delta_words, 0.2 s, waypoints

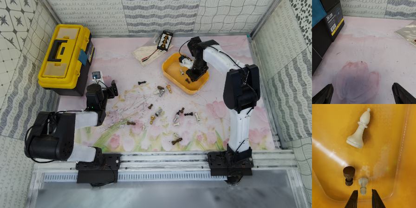R 194 802 457, 1 100 0, 73 0 68, 19. L -274 762 410, -9 44 89, 100 0 10, 84. Camera 838, -1 93 36, 100 2 0

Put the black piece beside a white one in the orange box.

R left 1 up 1 near 1 tipleft 1 close 1 L right 0
